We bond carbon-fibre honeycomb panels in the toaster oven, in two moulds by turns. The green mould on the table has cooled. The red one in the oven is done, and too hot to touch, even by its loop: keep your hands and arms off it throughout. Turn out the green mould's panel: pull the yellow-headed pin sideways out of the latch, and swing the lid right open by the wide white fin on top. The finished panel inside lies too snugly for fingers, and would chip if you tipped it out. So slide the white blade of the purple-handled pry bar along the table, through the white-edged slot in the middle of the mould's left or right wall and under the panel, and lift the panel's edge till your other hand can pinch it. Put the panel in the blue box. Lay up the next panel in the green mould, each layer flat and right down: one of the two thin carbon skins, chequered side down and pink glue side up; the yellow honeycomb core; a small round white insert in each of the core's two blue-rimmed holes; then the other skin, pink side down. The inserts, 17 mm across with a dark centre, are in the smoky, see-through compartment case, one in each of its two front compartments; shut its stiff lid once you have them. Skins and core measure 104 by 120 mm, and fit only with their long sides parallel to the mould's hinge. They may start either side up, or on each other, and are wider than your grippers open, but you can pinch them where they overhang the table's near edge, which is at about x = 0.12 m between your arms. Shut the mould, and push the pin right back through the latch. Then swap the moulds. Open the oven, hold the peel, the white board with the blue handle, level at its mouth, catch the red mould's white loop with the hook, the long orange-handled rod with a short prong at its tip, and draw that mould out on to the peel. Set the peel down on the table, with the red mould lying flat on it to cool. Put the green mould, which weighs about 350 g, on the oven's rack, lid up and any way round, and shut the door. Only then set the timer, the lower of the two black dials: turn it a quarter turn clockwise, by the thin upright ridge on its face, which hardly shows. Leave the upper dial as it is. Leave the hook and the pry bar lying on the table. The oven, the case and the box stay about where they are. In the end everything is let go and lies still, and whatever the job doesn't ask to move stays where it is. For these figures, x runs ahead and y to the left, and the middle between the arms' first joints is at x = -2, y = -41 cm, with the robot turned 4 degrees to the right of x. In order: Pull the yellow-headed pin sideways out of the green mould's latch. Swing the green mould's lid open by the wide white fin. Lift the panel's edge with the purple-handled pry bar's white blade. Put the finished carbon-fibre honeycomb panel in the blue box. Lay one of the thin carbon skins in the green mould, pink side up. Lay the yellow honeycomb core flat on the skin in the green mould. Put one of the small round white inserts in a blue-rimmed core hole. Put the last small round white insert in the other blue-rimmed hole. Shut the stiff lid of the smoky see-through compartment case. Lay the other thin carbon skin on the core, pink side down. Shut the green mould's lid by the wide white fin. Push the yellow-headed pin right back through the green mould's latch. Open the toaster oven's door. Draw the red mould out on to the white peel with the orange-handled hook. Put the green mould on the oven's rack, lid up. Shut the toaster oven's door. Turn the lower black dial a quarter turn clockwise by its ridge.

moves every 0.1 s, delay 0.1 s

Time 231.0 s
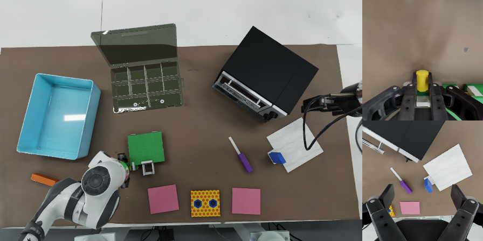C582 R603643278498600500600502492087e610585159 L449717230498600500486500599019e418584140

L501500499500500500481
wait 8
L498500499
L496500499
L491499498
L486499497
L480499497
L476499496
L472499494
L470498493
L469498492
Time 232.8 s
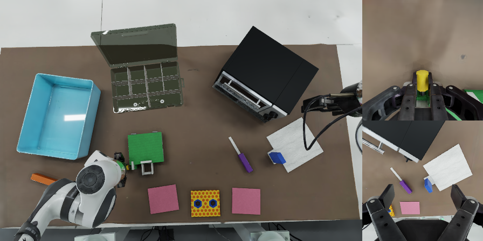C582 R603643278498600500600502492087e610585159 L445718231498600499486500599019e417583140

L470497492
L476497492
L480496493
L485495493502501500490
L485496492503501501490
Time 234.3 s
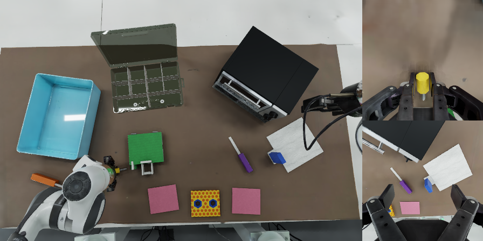C582 R603643278498600500600502492087e610585159 L435719227496600500486499599040e417583134

L493497498
L495497498
L499497499
L502497500
L503498501
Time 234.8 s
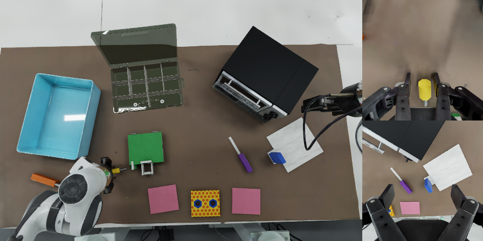C582 R603643278498600500600502492087e610585159 L432719226496600501487498599040e417583132

L503499501
L503500501
L502500501
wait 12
L501496499
L501491499
L501478499
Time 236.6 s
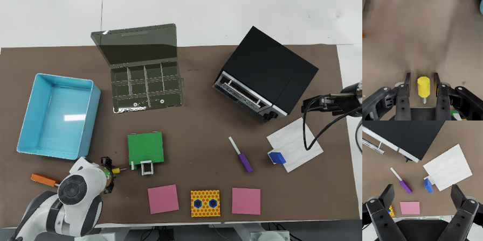C582 R603643278498600500600502492087e610585159 L433718227496600502487498599040e417584131

L501465498
L504456499503503501500
L507452499506505501500
L516457498511511501500
L524464497515516502500
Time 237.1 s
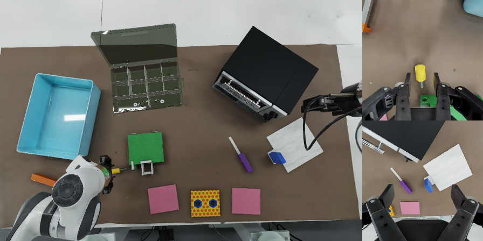C582 R603643278498600500600502492087e610585159 L437706229496600505491495599040e418585123

L528472495517519503500
L529478495519520504500
L527482494520521505500
L524484494520521506500
L522485493520521508531
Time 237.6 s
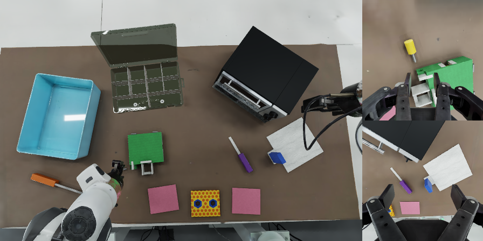C582 R603643278498600500600502492087e610585159 L451696230498597526517475595040e417588110

L520486493521521510531
L518488493521520512530
L516490494521520513516
L514492494521520515500
L513493495521520515500
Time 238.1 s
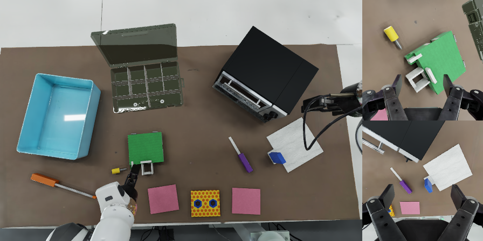C582 R603643278498600500600502492087e610585159 L461693229498589545541460582070e418591102

L511495496521519517500
L508496497521517517500
L505498500521516519500
L503499501521515519500
L501500502521514520500
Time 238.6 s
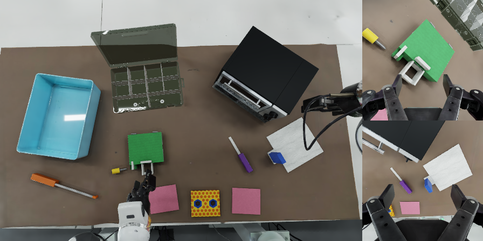C582 R603643278498600500600502492087e610585159 L470693227497577563567455559070e423596094

L500501503521513521500
L498502504521512522500
L497502506522512522500
L494501508522511523500
L492501509522511523500
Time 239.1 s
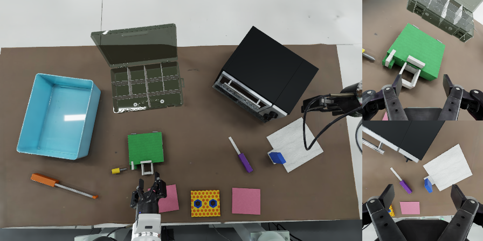C582 R603643278498600500600502492087e610585159 L475697226493561579587465535070e437609085

L490501511522510524500
L489500511522509524500
L489497510518507519500
L489495510517506517500
L491495510516506516500
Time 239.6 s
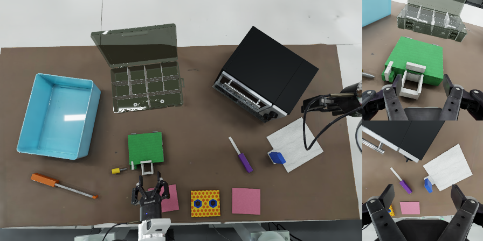C582 R603643278498600500600502492087e610585159 L474701228489546588596482522070e447625077

L491498510515506516500
L491499510514505517500
L491498511514505517500
L494496510512504513500
L497494508509503508500
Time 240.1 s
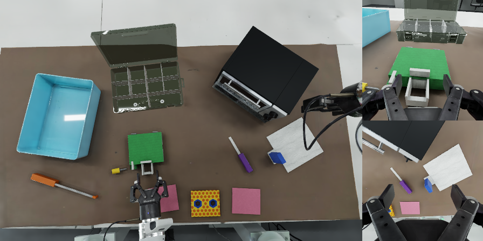C582 R603643278498600500600502492087e610585159 L472702230486532594599499515070e451640071

L499494507507502505500
L500495505505502503500
L499497504504502502500
L499498504503502502500
L499497504503501502500
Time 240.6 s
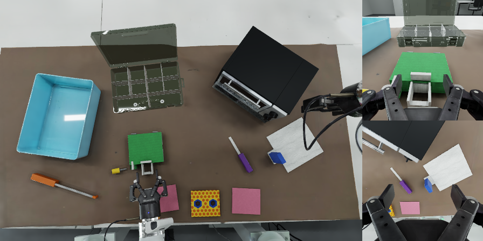C582 R603643278498600500600502492087e610585159 L472701231486528595599501514070e452645070

L499497503503501501500
L500498502
hold
hold
hold
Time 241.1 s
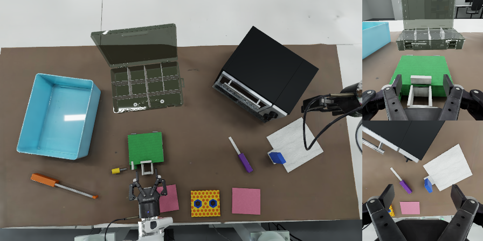C582 R603643278498600500600502492087e610585159 L471700232487525596599502513070e453648070

hold
L500502499
L500502499
L500502499
L500502499
L500502499
L497506505498502500500
L495510511498504501500
L493509512499504501500
L490508516
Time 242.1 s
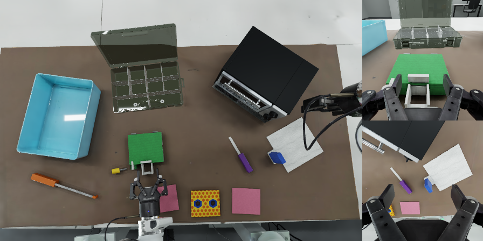C582 R603643278498600500600502492087e610585159 L472702233490527596599502510070e455650071

L492504517
L495502515
L498500513
L501500512
L502498509
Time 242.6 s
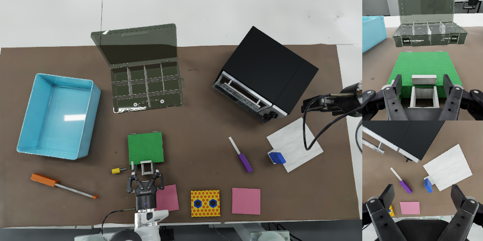C582 R603643278498600500600502492087e610585159 L469706238490528595600503509070e462654076

L503498510
L502499510
L502499511
L502498509
L502497507
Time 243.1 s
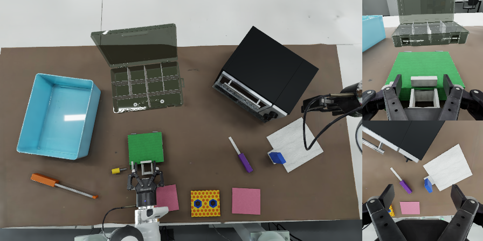C582 R603643278498600500600502492087e610585159 L469708240490528595600503509070e464656078

L503496505
L503495504
L503495503
L502494503
L502495503
L502496502
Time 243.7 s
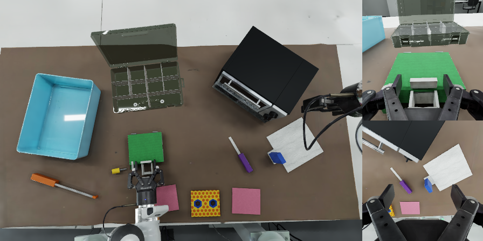C582 R603643278498600500600502492087e610585159 L469707241490528596600503509070e465658079

L501497502
hold
hold
hold
hold
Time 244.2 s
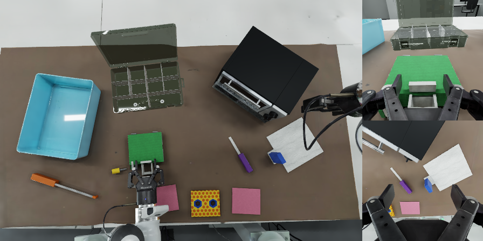C582 R603643278498600500600502492087e610585159 L470706241491525596600503508070e465660079

hold
L500501499499500500460
L500501499499500500460
L500501499499500500460
L499501499499500500460
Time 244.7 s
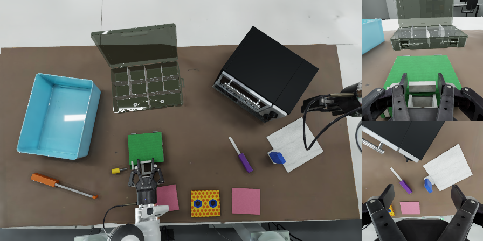C582 R603643278498600500600502492087e610585159 L470706241491525596600503508044e465660079

L499501499499500500460
L499501499499500500460
L499501499499500500460
hold
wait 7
L499496500494499500490
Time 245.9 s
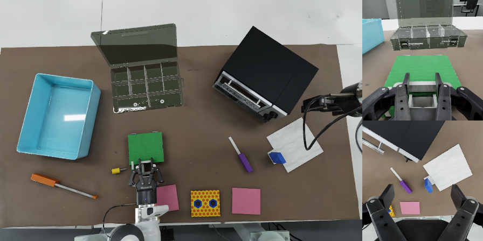C582 R603643278498600500600502492087e610585159 L470706241491526596600503508044e466659079

L500492501489499499490
L500485503481499499490
L498481505475498498490
L496480507470498497490
L496482509468497497490
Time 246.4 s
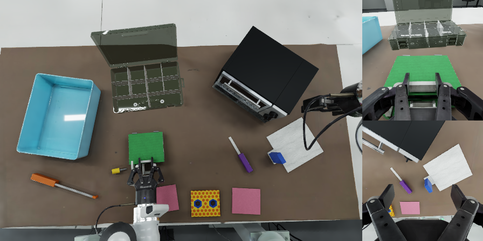C582 R603643278498600500600502492087e610585159 L470700243492538592600504507044e464640086

L497486510467497497490
L502488511467498497490
L506489510468499498490
L509488510468500498490
L510487512470501499490
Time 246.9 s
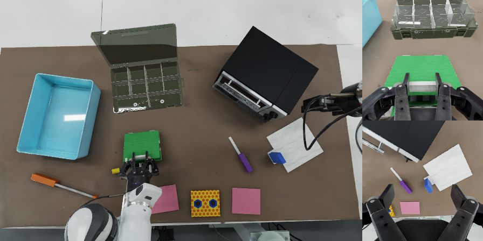C582 R603643278498600500600502492087e610585159 L467693248492569572600502510044e441596110

L511485515471500498490
L511485516472500499490
L511486517472500499490
L511488518471500499490
L510489520471500498490
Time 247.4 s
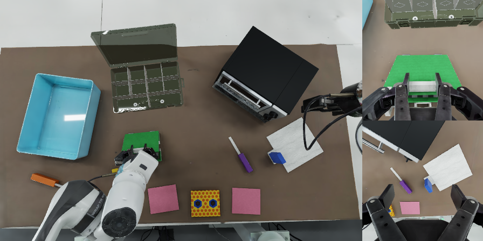C582 R603643278498600500600502492087e610585159 L466688255494591540600502509044e420584133

L510490522471500498490
L509491524471500498490
L509493525470500498490
L509495526470499498490
L509497527470499497490
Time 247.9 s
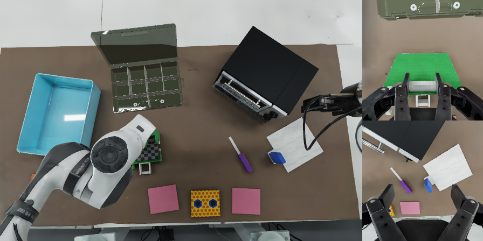C582 R603643278498600500600502492087e610585159 L466684262496600507600503509044e417586154

L508499527471499497490
L509500521478499498490
L509502519480499498490
L509503516482499499490
L509504515483498499490
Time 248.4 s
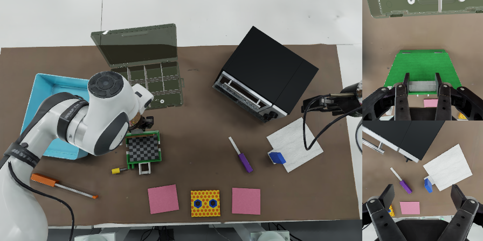C582 R603643278498600500600502492087e610585159 L465684270500598479600502508044e415595177

L510504512486498500490
L510504511487498500490
L511504510489499501490
L511504509489499501490
L510504510489499501490
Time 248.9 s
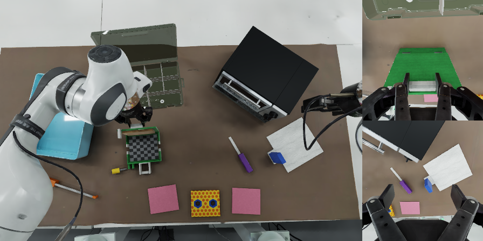C582 R603643278498600500600502492087e610585159 L465685274502594465600501508044e415604190

L509504509490498501490
L508503507493498502490
L508503504496498502490
L508502502498498502526
L508502501500498503526
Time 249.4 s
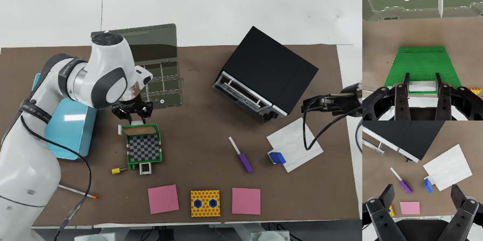C582 R603643278498600500600502492087e610585159 L465685276503590457600500507044e417611197

L508502501500499503526
L507501501500498503520
L502496503501497503507
L496491505502497502500
L493489505502498502500
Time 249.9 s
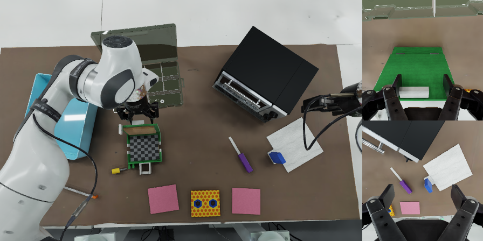C582 R603643278498600500600502492087e610585159 L469688276502590456600501508070e418613199

L493491502
L494494498
L495497496
L496499496
L497500497
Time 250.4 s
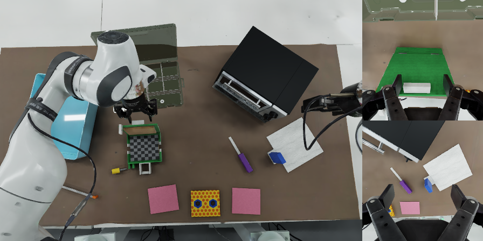C582 R603643278498600500600502492087e610585159 L468686277503590457600502510070e418613198

L497501497
L497501498
L498501498
L499501498
hold
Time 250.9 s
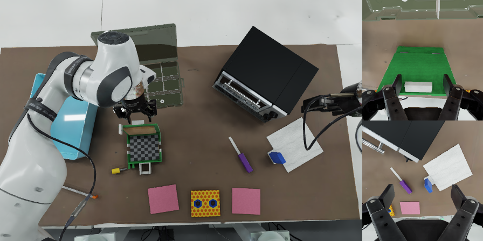C582 R603643278498600500600502492087e610585159 L467686276502590457600503509070e418613198

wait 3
L500501502
L500501502
L500501502
hold
hold
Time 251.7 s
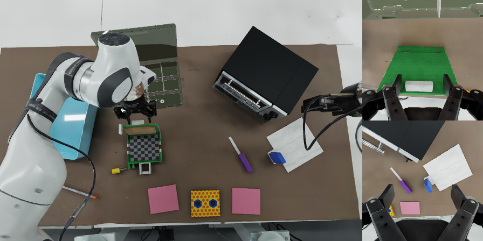C582 R603643278498600500600502492087e609585159 L467686276501590457600503509070e418612198

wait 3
R495512493500497500500 L501497501
R490524485500494500500 L501493503
R486531481500492500500 L501491504
R483537474501490499500 L501485507
R481537469502489499500 L501479508
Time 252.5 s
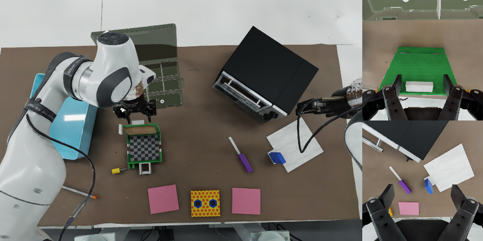C582 R601649277498600498600502496087e609585158 L467685277501591458600503509070e418613198

R481537465502489499500 L501475509
R486529468502491499500 L502479509
R487529468502491500460 L504485509
R487531468503490500460 L505490508
R484535467503489500460 L505493508
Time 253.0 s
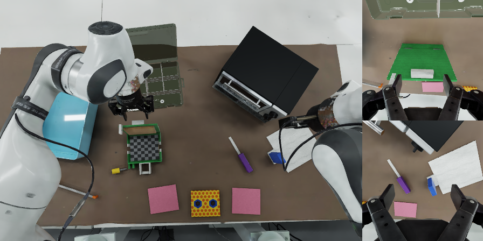C582 R595663268499600498600501508070e608583151 L466676278502591459600503509070e419613198

R486529471502491500476 L504495507
R484530470502491500492 L504497506
R484530470502490500500 L504500505
R483534468503489500500 L503501504
R486528471503490500500 L503502503
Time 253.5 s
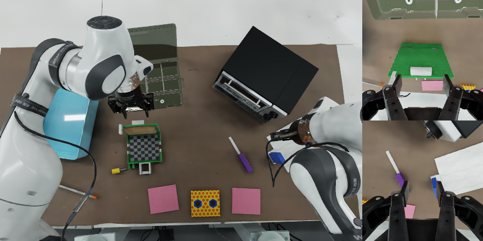C582 R589675261500600498598501518046e608582146 L466675279502591458600502509070e420616200

R485529470503490500500 L502501502
R485529470503490501500 L503501504
R483532468502489501500 L502499505
R486526472502491501500 L501496505
R485527471502491501500 L500494504
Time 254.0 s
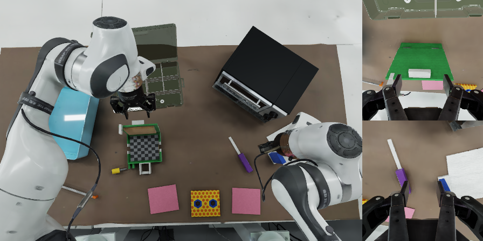C582 R584688252501600499596500529046e607582142 L467676280501590456600503508070e421618202

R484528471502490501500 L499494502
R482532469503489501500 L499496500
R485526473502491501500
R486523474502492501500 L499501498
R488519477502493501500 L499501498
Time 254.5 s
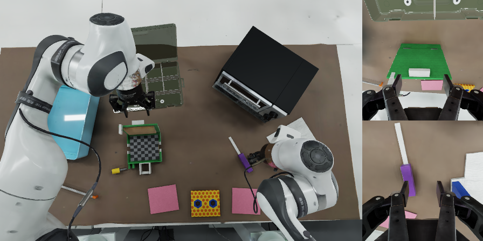C582 R579700245501600499592499538046e606582141 L467675280502590457600502509070e422619202

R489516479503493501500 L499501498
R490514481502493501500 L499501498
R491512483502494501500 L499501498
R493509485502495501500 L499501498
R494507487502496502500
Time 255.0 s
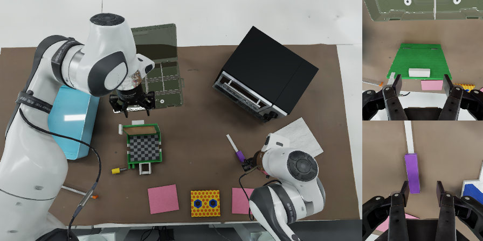C582 R577706241502600500590499543046e606582141 L467675280502590457600503509070e422619202

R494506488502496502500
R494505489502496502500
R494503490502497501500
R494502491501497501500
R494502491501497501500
